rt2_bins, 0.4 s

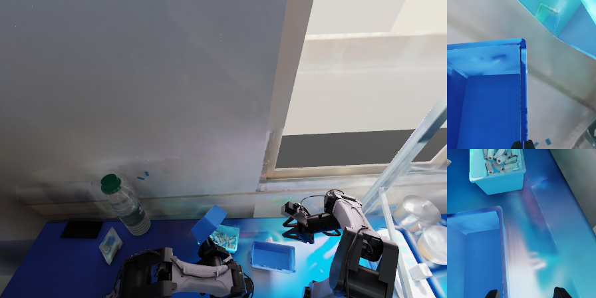R 229 -268 125, 14 74 -66, 95 -30 -13, 38. L 207 18 137, 96 24 -16, -29 76 -58, 3. Camera -109 -50 892, 70 0 -71, -3 -100 -2

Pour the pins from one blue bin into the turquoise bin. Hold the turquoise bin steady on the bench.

0 141 96 140 116 130 117 147 125 118 134 108 143 131 255
